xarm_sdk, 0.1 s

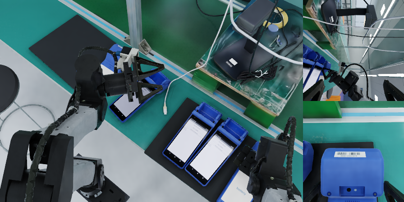R 350 -122 46, 56 0 -83, 0 -100 0, 93. L 302 226 234, 75 -67 -1, 2 1 100, 93. Camera -9 7 811, 37 29 -88, 62 -79 0
right.set_servo_cartesian([350.0, -121.7, 45.6, 179.7, -34.2, 0.2])
right.set_gripper_position(845)
left.set_servo_cartesian([302.1, 225.7, 234.4, 90.5, 1.0, 48.3])
left.set_gripper_position(850)

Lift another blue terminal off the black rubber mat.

right.set_servo_cartesian([315.4, -127.4, 71.7, 179.5, -29.1, -3.2])
right.set_gripper_position(847)
left.set_servo_cartesian([302.1, 225.7, 234.4, 90.5, 0.9, 48.3])
